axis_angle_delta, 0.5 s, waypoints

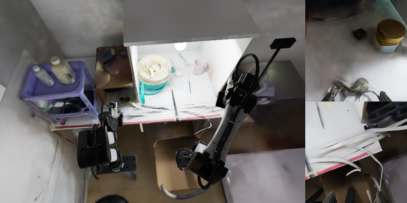R 193 -325 252, 46 -17 -87, -35 -94 0, 48. L 288 214 20, 82 -12 -55, -15 -99 -1, 54. Camera -159 17 938, 49 -2 -87, -7 -100 -2

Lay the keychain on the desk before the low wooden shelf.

right position: 0.0 0.0 0.1; rotation: -0.87 -0.49 -0.08 0.5; gripper: 4.9
left position: 0.3 -0.4 0.9; rotation: -0.41 -0.89 -0.19 3.2; gripper: 1.3
